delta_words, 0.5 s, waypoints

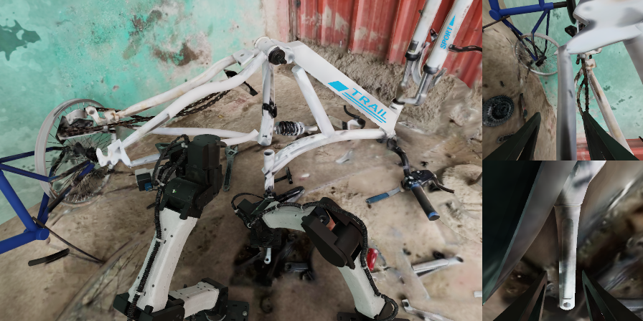R -33 948 496, -1 99 14, 99 3 -11, 50. L -270 482 512, -78 9 62, 14 -94 30, 59. Camera 964, -10 71 70, 99 13 0

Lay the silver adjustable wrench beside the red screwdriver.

R right 13 down 23 near 15 tipnear 3 ccw 1 tipright 4 close 1 L left 3 up 5 near 8 tipaway 1 tipright 1 close 17
